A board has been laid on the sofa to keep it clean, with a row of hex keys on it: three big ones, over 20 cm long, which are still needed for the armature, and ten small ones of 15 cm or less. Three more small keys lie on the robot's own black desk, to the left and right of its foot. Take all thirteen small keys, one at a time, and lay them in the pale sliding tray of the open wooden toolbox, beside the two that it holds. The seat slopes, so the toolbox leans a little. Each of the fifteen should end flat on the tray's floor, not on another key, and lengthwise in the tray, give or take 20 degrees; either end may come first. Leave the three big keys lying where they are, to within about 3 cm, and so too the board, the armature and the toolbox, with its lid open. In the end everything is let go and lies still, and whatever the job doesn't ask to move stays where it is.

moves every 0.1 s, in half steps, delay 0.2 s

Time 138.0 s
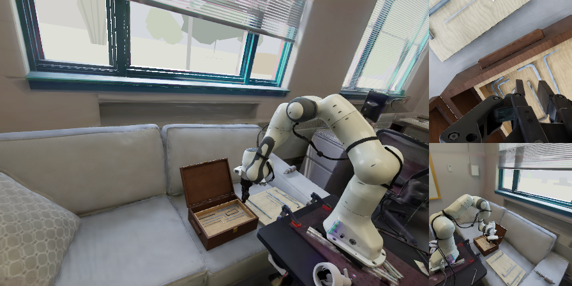C525 R582713503508599494496494400019e609548466

R645504594498570502500
R641514596498568502500
R638522601498566502500
R635536606496562503500
R633546606496560503500
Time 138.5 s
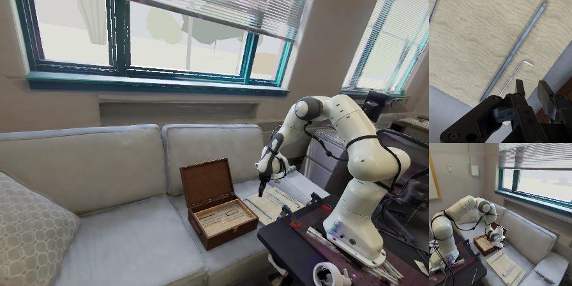C525 R613714521506600493453496412019e626549476

R632562609496554503500
R630572609495550503500
R613586598495538503500
R597596589495530505500
R566602566497518505500
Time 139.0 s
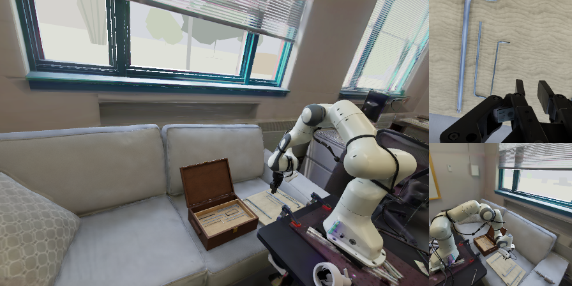C525 R639719538504600492427498432019e640557483

R544604548497510505500
R518592531497504505500
R504580522497502505500
R497558515497500505500
R496542513495500505500
